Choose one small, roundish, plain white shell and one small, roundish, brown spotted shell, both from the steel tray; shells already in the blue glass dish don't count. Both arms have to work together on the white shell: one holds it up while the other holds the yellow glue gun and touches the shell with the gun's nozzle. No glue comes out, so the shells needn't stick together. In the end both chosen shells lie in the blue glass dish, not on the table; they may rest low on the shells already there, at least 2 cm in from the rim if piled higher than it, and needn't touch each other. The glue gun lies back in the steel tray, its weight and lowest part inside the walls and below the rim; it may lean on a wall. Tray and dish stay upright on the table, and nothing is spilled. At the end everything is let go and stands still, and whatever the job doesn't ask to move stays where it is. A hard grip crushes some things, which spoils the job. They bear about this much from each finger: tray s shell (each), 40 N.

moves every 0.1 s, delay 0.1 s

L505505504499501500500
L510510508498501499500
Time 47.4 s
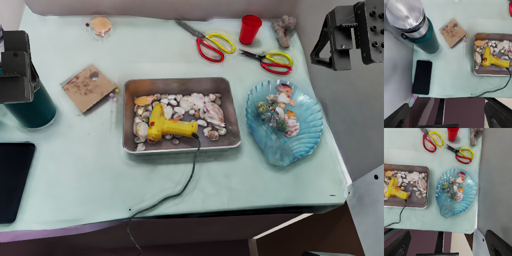C560 R559566320493589545599499516095 L449566300493589545599500514095

L518520516495503498490
L523528521494503498490
L524529522494503497494
L526528523494502496492
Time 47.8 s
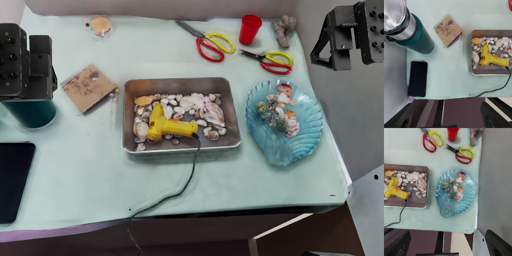C560 R559566320493589545599499516095 L455573305496592539600500509085

L526526523495502496492
L528527524495502496500
L529528524495503496492
L529528524494503496492
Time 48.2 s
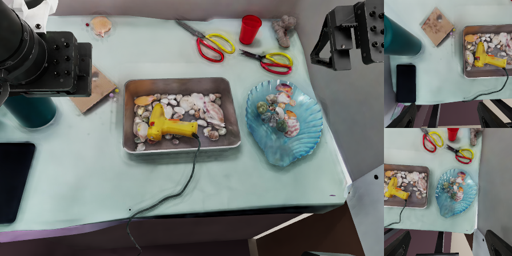C560 R559566320493589545599499516095 L463582312500594533600498506074

L529527524494503496495
L529525525495503495491
L530523526496503495492
L530522525496503495500
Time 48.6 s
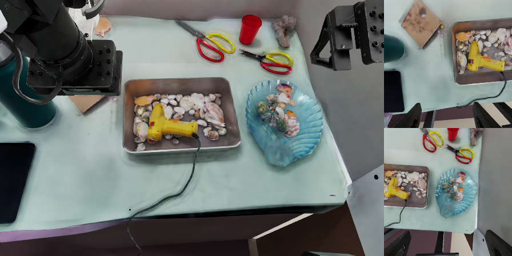C560 R559566320493589545599499516095 L471593319503597525600496502062

L530524524495503495491
L529527523493503495491
L528528521493503495495
L526531519493503496500
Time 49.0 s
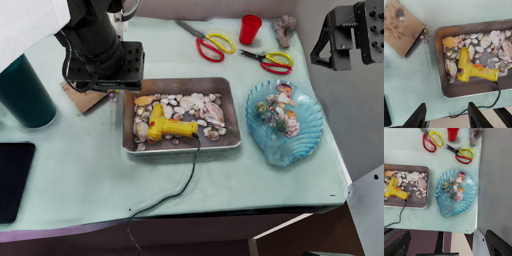C560 R559566320493589545599499516095 L480602327508598519600492499054

L524533516494503496500
L522531514495503497500
L517522510497502497500
L514518509498502497493
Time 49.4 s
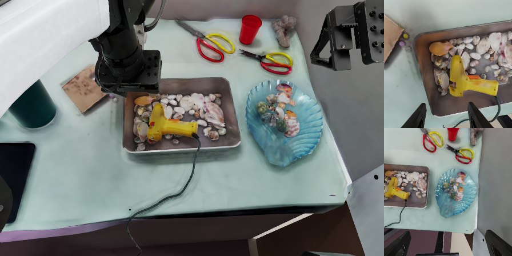C560 R559566320493589545599499516095 L485613332510599512599490496054

L512516507498501497493
L511517507498501498500
L510517505497502498500
L509515504497502499500
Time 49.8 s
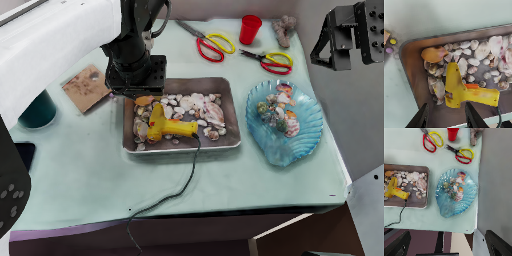C560 R559566320493589545599499516095 L488618334512599511599488496047

L508511503
L508509503
L507509502
L507510502498501499500
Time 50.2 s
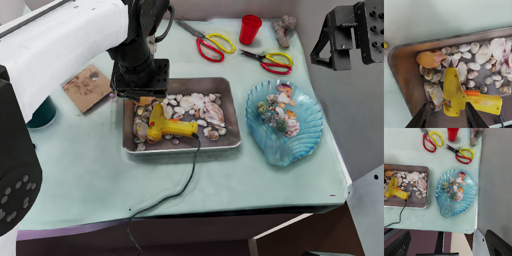C560 R559566320493589545599499516095 L489621335513599510599488495047

L507511502497501499500
L506509501497501499500
L505506499
L504503498
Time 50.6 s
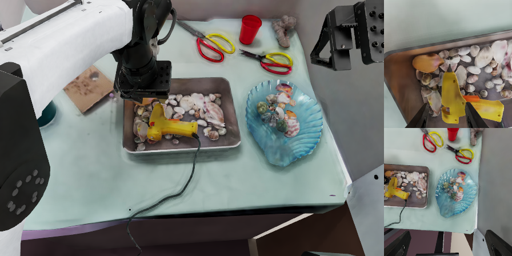C560 R559566320493589545599499516095 L490623336513599509599487495047

L503502498
L503502498
L503502498
L503502498
L503502498
L503502498
L503502498
L502503497
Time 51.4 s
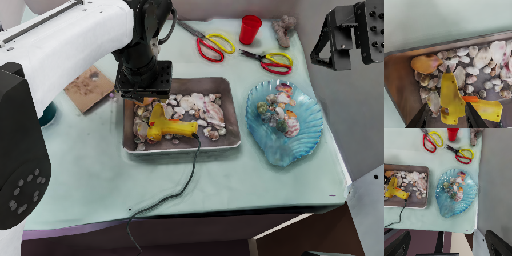C560 R559566320493589545599499516095 L490623336514599509599487495047

L500502497
L499501498
L499501498
L499501498
L499501498
L499501498
L499501498
L499501498
L499501498
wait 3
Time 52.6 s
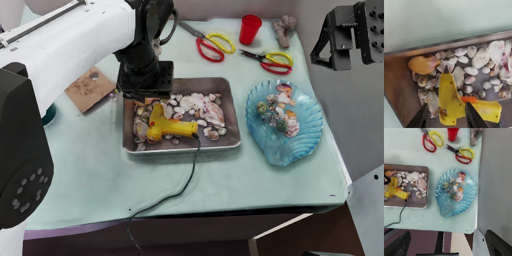C560 R559566320493589545599499516095 L491624336514599509599486495047

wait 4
L500501500
L501502499
L501505498
L501508497500499501500
L501509496
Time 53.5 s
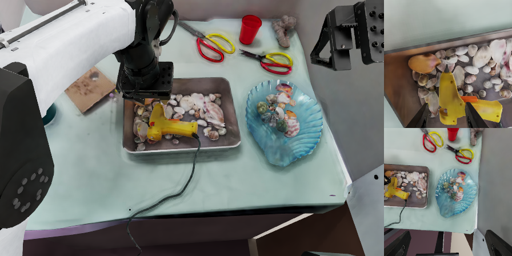C560 R559566320493589545599499516095 L491624336514599508599487494047

L501511495
L501511496501498502500
L501511496501498502500
L501510497501497502500
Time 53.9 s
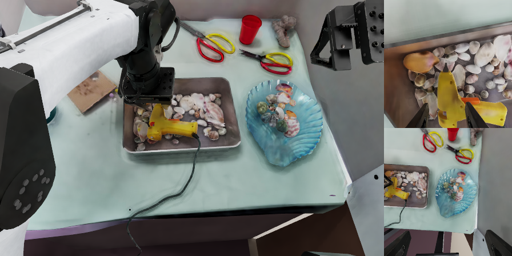C560 R559566320493589545599499516095 L492627334513599506599487494047

L500509499502497502500
L499508500502497502500
L498509500502497502500
L498509501502498502500
